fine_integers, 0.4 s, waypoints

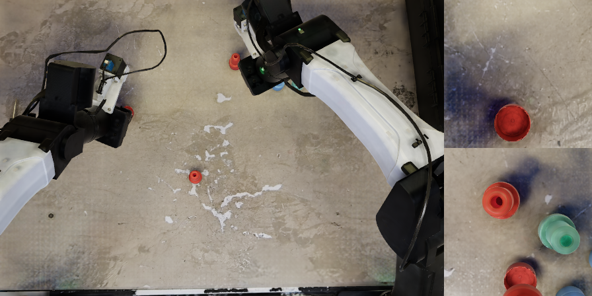R 446 -73 71, 25 13 -96, 46 -89 0, 16. L 374 204 56, 42 -18 -89, -40 -92 0, 43. Camera 155 11 752, 21 -1 -98, -2 -100 1
44600,-7328,7056,-29619,-7200,-4211,1645,37449,20406,5597,29058,-5993,6957,4286

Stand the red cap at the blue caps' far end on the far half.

44384,-7359,5076,-29633,-7179,-3990,208,39180,20080,2340,29085,-5991,6913,4374
